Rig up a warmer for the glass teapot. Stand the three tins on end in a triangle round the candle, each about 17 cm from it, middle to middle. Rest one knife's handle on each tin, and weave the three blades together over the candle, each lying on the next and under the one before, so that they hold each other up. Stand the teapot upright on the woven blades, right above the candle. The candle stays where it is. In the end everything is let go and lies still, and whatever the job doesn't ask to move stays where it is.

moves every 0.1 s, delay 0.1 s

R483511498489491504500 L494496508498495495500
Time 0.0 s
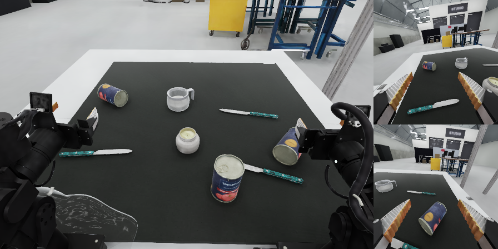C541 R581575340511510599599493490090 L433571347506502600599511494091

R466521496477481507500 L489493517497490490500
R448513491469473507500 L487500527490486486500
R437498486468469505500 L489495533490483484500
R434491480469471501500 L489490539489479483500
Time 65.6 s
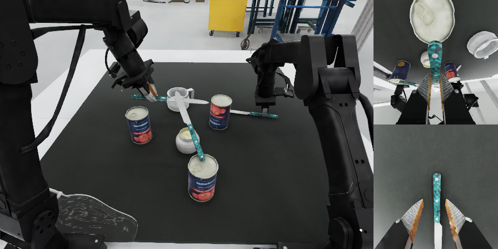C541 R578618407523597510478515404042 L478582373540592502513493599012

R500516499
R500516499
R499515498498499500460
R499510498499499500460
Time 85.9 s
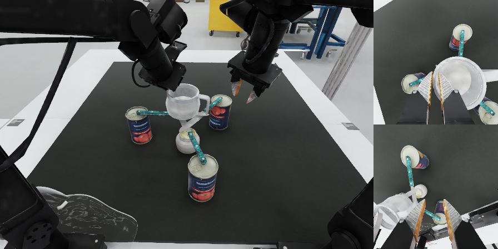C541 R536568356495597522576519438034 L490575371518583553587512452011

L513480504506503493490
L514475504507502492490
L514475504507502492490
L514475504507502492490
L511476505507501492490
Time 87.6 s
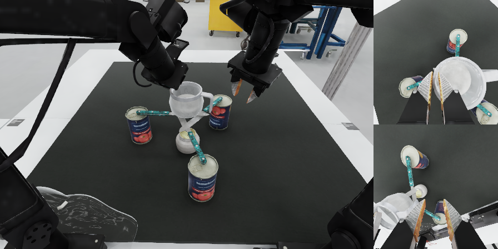C541 R536568356495597522576519438034 L492572372523580556586509450011

L500502499
L499510502501497500490
L499518505502494500490
L499525503501494500490
L498532500499495502490
L496529498498496502490
L496524498498497502490
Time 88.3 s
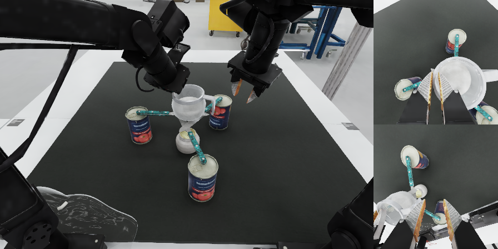C541 R536568356495597522576519438034 L494575372525579556587508451011

L496520499499497502490
L495518500499497502490
L495517500499497502490
L495516500498497502490
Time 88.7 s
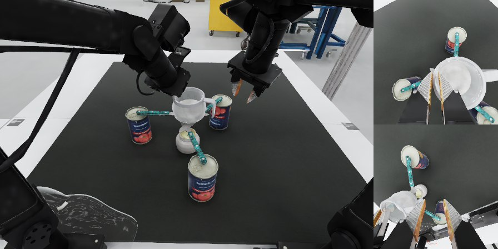C541 R536568356495597522576519438034 L494576371525579556587508451011

L495516500498497502490
L494517500498497502490
L495515500498497502490
L496511501499498502490
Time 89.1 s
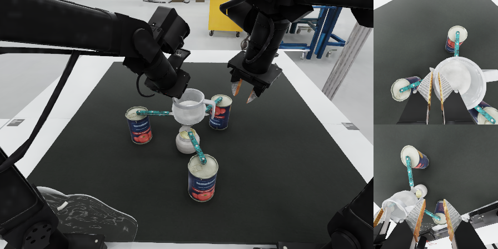C541 R536568356495597522576519438034 L494578371524579556587508451011

L497506502
L498506502
L498506501
L498506500
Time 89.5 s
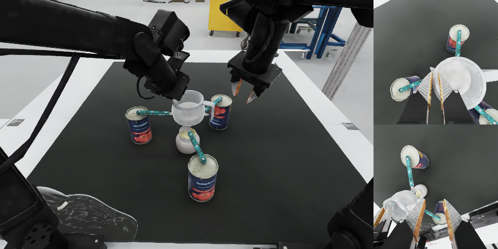C541 R536568356495597522576519438034 L494578371524579556587508452011

L497506499
L497505499
L497505498
L497505498
L498505498
L497505498
L498504498
L498504498
L498504498
L498504498
L498504498
L498504498
L498504498
L498503498499500502526
L498504498499500502526
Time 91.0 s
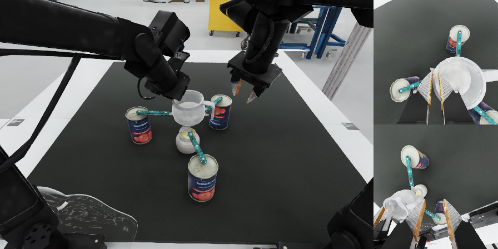C541 R536568356495597522576519438034 L494579372524579557588508452013

L498503498499500502520
L499499498
L499497498
L499497498
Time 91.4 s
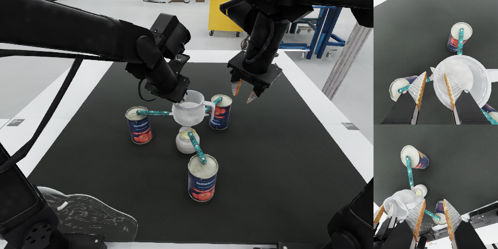C541 R536568356495597522576519438034 L493580372522580556588509453035

L495482493
L491466488500499500500
L491461485499499501500
L493458484500500500500
L501455490502500498500
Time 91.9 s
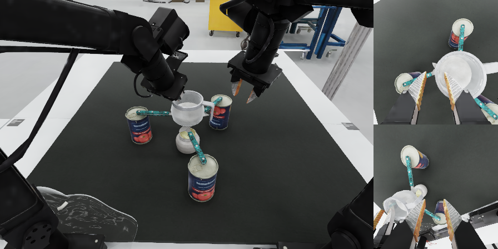C541 R536568356495597522576519438034 L490577369519582554588511453035

L507454496503501495500
L508460500504500494500
L507470501504500494500
L505480499503500495500
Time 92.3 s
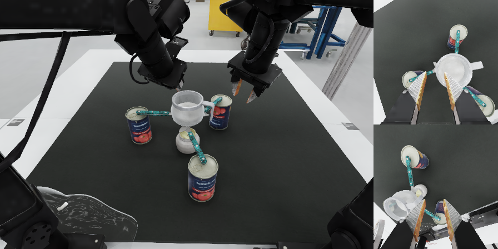C541 R536568356495597522576518438034 L491569368519582554587511452035

L506481499503500495500
L506480501504500495500
L507480501504500494500
L506481501504500495500
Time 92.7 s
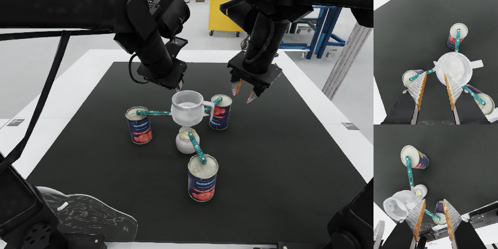C541 R536568356495597522576518438034 L490569367518583553587511452035

L505484501503500495500
L504488501502500496500
L502494501
L502499500
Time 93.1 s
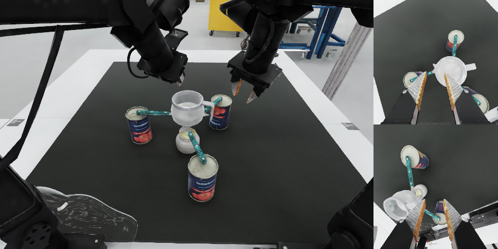C541 R536568356495597522576518438034 L492564368521580556588510453035

hold
hold
hold
hold
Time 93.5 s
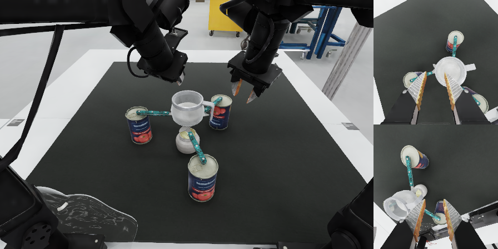C541 R536568356495597522576518438034 L492564368521580556588509453035

hold
hold
hold
hold
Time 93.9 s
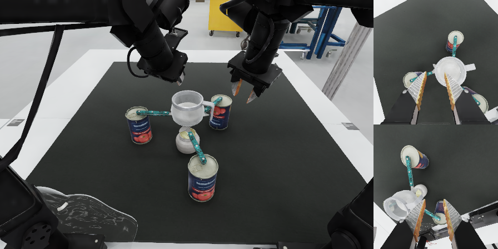C541 R536568356495597522576518438034 L492564368521580556588509453035

hold
hold
hold
hold
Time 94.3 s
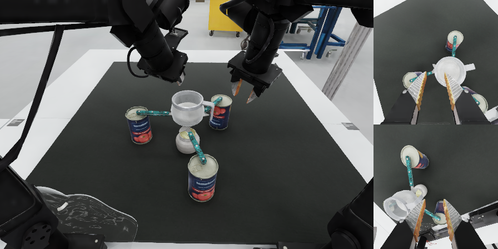C541 R536568356495597522576518438034 L492564367522580556588509453035

done
